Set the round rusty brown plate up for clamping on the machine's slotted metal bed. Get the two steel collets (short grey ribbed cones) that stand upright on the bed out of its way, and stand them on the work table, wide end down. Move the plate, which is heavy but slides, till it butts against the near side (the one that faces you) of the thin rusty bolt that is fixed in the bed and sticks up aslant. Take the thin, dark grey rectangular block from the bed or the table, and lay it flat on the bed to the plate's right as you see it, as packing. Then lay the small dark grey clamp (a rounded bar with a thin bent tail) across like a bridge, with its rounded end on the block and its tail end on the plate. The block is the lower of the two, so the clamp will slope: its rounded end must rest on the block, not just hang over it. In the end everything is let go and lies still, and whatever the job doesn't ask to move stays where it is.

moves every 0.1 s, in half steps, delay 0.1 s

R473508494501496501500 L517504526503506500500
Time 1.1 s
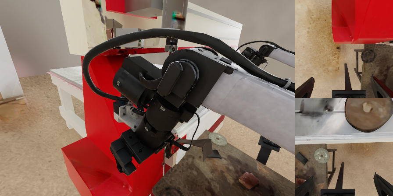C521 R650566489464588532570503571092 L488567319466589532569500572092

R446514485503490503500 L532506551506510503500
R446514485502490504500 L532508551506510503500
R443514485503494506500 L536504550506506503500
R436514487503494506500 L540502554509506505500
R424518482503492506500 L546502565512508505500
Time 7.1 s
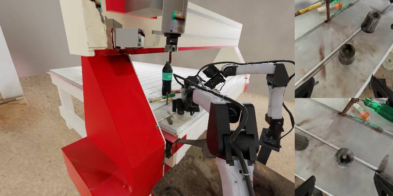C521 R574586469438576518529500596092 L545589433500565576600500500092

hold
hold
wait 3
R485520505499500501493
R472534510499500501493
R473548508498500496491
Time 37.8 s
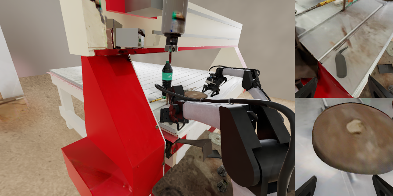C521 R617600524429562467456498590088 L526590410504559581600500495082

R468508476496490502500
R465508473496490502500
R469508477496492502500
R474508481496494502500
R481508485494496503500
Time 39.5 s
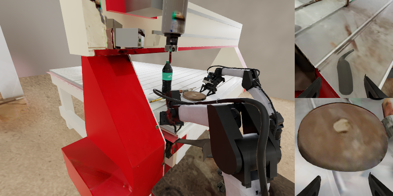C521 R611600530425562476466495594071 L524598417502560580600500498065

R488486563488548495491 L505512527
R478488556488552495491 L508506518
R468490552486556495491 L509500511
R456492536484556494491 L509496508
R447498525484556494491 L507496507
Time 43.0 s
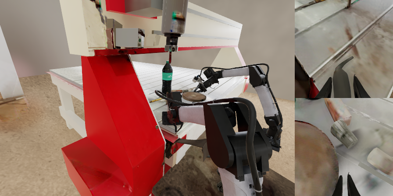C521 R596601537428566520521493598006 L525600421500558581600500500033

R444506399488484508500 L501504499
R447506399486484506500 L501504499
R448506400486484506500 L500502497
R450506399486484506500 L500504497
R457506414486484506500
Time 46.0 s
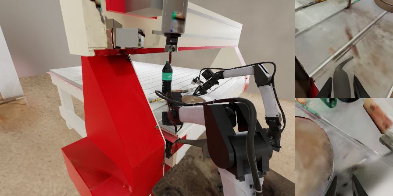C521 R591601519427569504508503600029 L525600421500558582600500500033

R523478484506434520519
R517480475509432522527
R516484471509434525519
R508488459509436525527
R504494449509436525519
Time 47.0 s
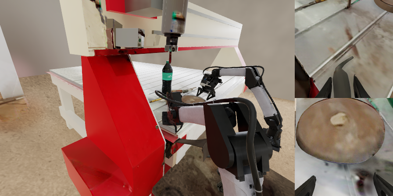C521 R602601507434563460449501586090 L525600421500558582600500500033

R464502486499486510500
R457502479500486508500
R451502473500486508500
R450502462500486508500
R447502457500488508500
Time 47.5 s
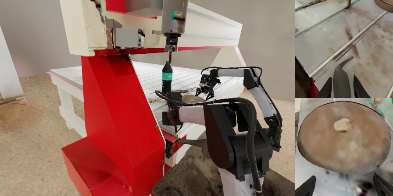C521 R598601503435562456445501583090 L525600421500558582600500500033

R444504448497490509500
R441504434497488509500
R442504421497486506500
R443504417496484504500
R447506416494490503500
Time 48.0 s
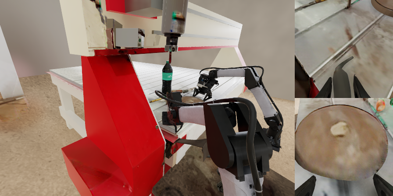C521 R591600498434561456444500583090 L525600421500558582600500500033

R500500500500500500500
R500500500500500500500
R499500507
R489498506502498507500
R492498506502498507500
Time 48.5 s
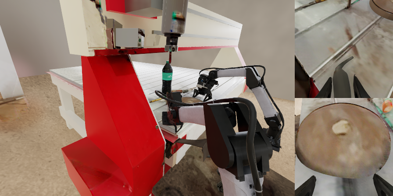C521 R591601496435562456445501583090 L525600421500558582600500500033

R489496503496496516500
R487494499492496526500
R483494492491494527500
R481492485494494521500
R480492484499494516500
R478494477500494511500
R476494473502494510500
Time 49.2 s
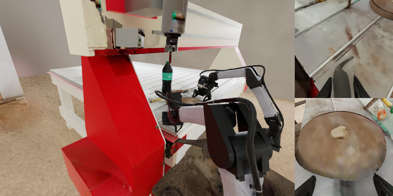C521 R589600496429552453445501584090 L525600421500558582600500500033

R473494467502492510500
R470496461500492508500
R467496456500492508500
R467496453499490507500
R469498452499490504500
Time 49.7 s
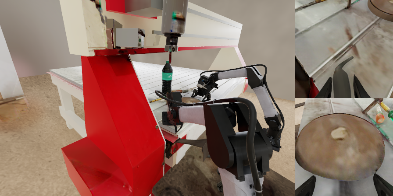C521 R587600494427550454446498584090 L525600421500558582600500500033

R470498450497490506500
R471498449497490506500
R471498449497492506500
R473498447497492506500
R474498446497494503500
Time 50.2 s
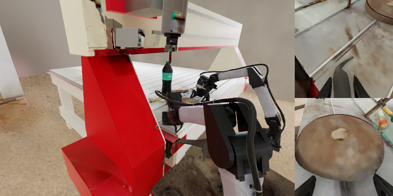C521 R583600491426549454446498584090 L525600421500558582600500500033

R475500444497496503500
R477500443497500503500
R480500443496502502500
R482500443494504500500
R484500444493506499500
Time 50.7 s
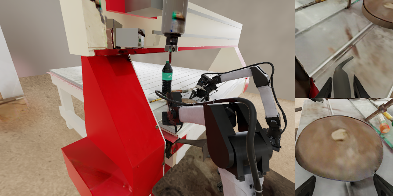C521 R581600486422547459451495587090 L525600421500558582600500500033

R484502444494506497500
R485502445494506497500
R485502445493506499500
R487502444493506499500
R488502451493502499500
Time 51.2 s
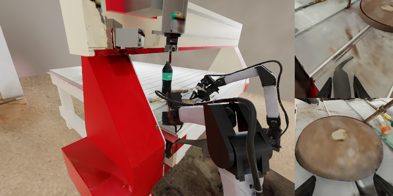C521 R579600482418547466459495591090 L525600421500558582600500500033

R490502452493500499500
R490502452493500499500
R490502452
R488502451494500500500
R488500451496500502500
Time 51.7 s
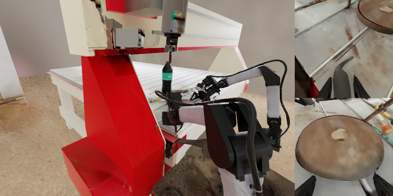C521 R578600479417547471465497594091 L525600421500558582600500500033

R490502449
R491502456497496500500
R493500461496492502500
R494500462496490502500
R493500463497490503500
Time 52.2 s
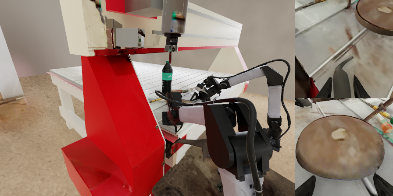C521 R578600478416548474469497595091 L525600421500558582600500500033

R493500463497490503500
R493500463497488503500
R494500465497488503500
R494500465497488503500
R490500461497492503500
R487500455497494503500
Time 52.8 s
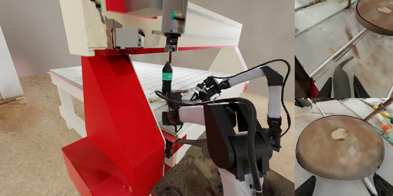C521 R577600478416548475470498595091 L525600421500558582600500500033

R486500454
R484500452499496501500
R483500454499498501500
R484500455
R484500455497498503500
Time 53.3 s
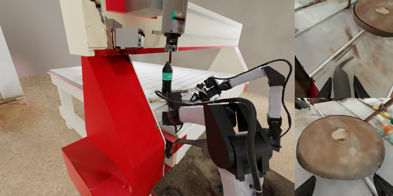C521 R575600475415548478474498597091 L525600421500558582600500500033

R484500455497498503500
R484498455
R486500457499498501500
R484500458499498501500
R486498457499498501500
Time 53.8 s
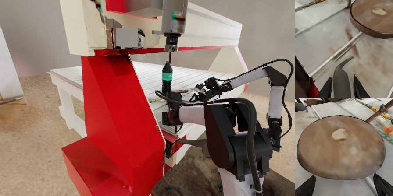C521 R573600472414547483479499598091 L525600421500558582600500500033

R486500457497498503500
R484498455497498503500
R486498457
R484498458499498501500
R484500458499502501500
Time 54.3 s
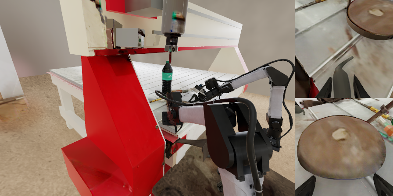C521 R571600470413548487484499599091 L525600421500558582600500500033

R487498461
R487500464497500503500
R486500465497502503500
R486498465497502503500
R485498469499502501500
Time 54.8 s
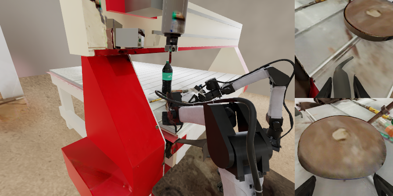C521 R569600467412547492490499599091 L525600421500558582600500500033

R488498475
R491498481
R492498482
R492498482
R492498482
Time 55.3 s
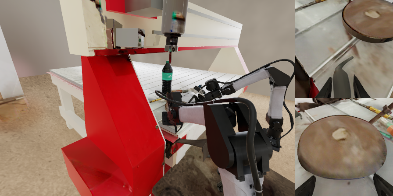C521 R568600466412548493492500600091 L525600421500558582600500500033

R492498485
R492498485
R494498483
R491498483500504503500
R491498483500512503500
R491498486500518503500
R491498492500520503500
R491498497500518503500
R493498502501516501500
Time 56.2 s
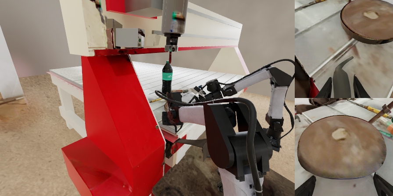C521 R567600464412547499499501600091 L525600421500558582600500500033

R492496506503516503500
R492496509503516503500
R492498512503514503500
R493496513504510501500
R495496514504510501500
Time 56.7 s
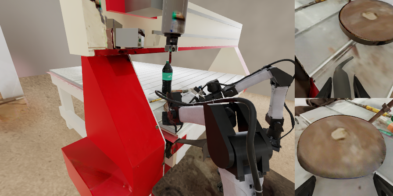C521 R567601463412547502503502600091 L525600421500558582600500500033

R495496517503510503500
R494496516504508501500
R495496517504508501500
R494496516503508503500
R494496516503508503500
R509470514504508501500 L504484501499488499500
R523444513504508501500 L510470504499476499500
R523436510506506503500 L509464505500474500500
R528420490507500507500 L507466510504468501500
R534404475508496512500 L508466512507464501500
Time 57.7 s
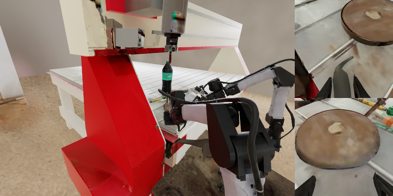C521 R572600463416554506508501600091 L527600420492561579599500510033

R540392463508494515500 L508466512508462500500
R543414445509492514500 L506468514508460500500
R545452425507490507500 L503468517510460501500
R549478418506490503500 L502468521511458502500
R532478445503492506500 L499468521513468501500
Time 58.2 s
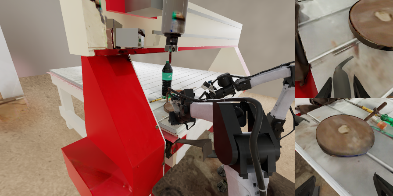C521 R582592454416554508507496600091 L529600420474563573595502531033

R529482448503494508500 L498470520513468501500
R535492442503494506500 L501470520511466500500
R541502426503492506500 L504470523513460501500
R525486450500494508500 L502470521514470499500
R524496457502496507500 L501470520514468499500
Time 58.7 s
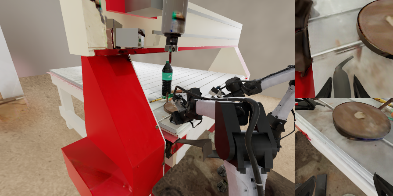C521 R590597444418557507504493600091 L530600420460563567587504548033

R524512454502496507500 L504470520514466499500
R530526444503494506500 L506470522514462499500
R517506461500496508500 L504470520516470501500
R512510467500496508500 L504472520517470499500
R509520467499496510500 L506474520516466501500
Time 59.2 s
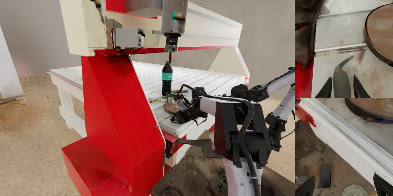C521 R596606437420559509503489599091 L531599420448563558578505563033

R516542460500494506500 L509474522516462501500
R509524470497494506500 L506474522518470501500
R503530476499496504500 L505482521520474499500
R499542475499496504500 L502492518518476498500
R505566469500494500500 L504498520517476499500
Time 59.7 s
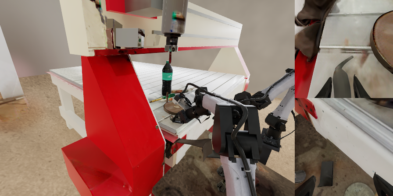C521 R599616433420559510502486599091 L532599421438561549565506576033

R505546474497494500500 L505498518515482498500
R503544476499494501500 L506498517513490498500
R499544475497494506500 L508498518511494497500
R503566470500492500500 L508498518510498498500
R506548476499494499500 L509498517508498500500
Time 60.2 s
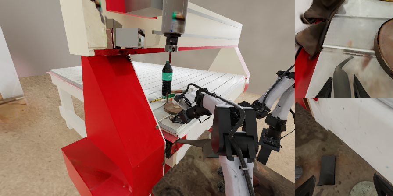C521 R602631430421561510500484599091 L531600421434560546559504580033

R503544476499494499500 L509498517507500498500
R496538475496494504500 L509498517507500498500
R500550473497492500500 L508498512
R505548474499494499500 L507498507
R498524476496494502500 L507498507
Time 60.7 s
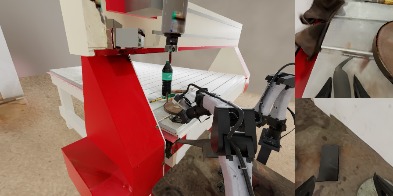C521 R604643428424564511498481598091 L531600422433558546558502581033

R495516479496494504500 L507498504
R492510479495494506500 L507498504
R495514479496494504500 L506498503
R495510479496494504500 L504498501
R492506479496494504500 L504498501
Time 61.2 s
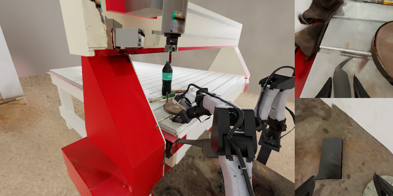C521 R605649427424564511497480598091 L532600423434558547559501581033

R492506479494494503500
R491506481495494506500
R489504479495494506500
R491500481495494506500
R491492481495494506500
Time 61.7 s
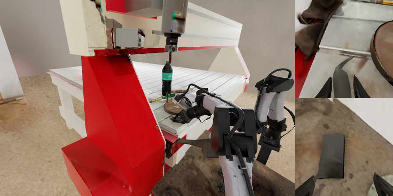C521 R606652427425565511497480598091 L532600423434558547559501581033

R488488481493496507500
R488488481493494507500
R488488481492494506500
R489488482493494504500
R489490482493494504500
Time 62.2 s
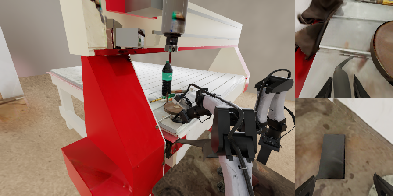C521 R605652426424565511497480598091 L532600423434558547559501581033

R490490485496496504500
R490490488496496504500
R491492492
R491492497
R493492499
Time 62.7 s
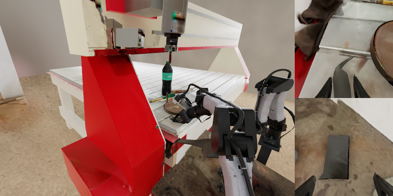C521 R605652424424564508495482598091 L532600423434558547559501581033

R492494500
R493494502
R493494502
R496496502
R496496502
R497496503
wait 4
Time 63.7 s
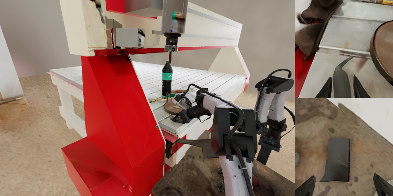C521 R604651424423563507495483598091 L532600423434558547559501581033

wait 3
R487514496500502497500
R473528494500506497500
R466542496500508494500
R477552501500510492500
R483544501500508494500
R486536501500508494500
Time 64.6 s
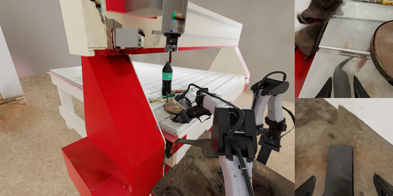C521 R597655423423563508497484599091 L532600423434558547559501581033

R489534500501506496500
R493532502501506496500
R501532501501506493500
R501530501500506494500
R497528500501504496500
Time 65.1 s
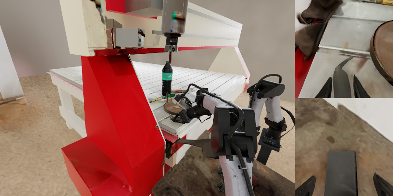C521 R593656422423563509499484599091 L532600423434558547559501581033

R500536500501504493500
R504530501503504494500
R506526503
R510524504501502496500
R510522501501502496493
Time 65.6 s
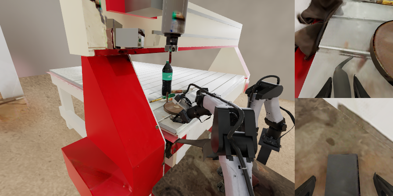C521 R592658422423563510499484599091 L532600423434558547559501581033

R511522502501502496493
R511522502501502493486
R510518501501502496486
R509514503501502496486
R509514503501502496486
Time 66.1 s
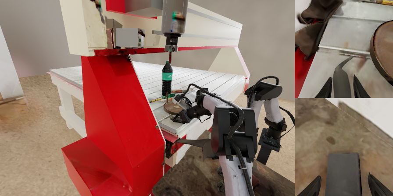C521 R592659421423563509499485599069 L532600423434558547559501581033

R507512507501502496486
R507512510504502496486
R510510510504502496486
R509510508504502496493
R509510508504502496493
